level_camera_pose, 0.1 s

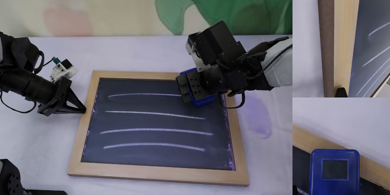R 122 492 381, -17 83 54, 94 -3 34, 94. L -187 506 315, 69 72 -5, 72 -70 -4, 0. Camera 534, -3 82 57, 100 3 0
R531623345483583554594497534094 L453627329569572495572430496000

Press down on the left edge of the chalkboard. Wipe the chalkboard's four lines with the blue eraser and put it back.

R531623345483583553594497534095 L453629328566575493575434496000
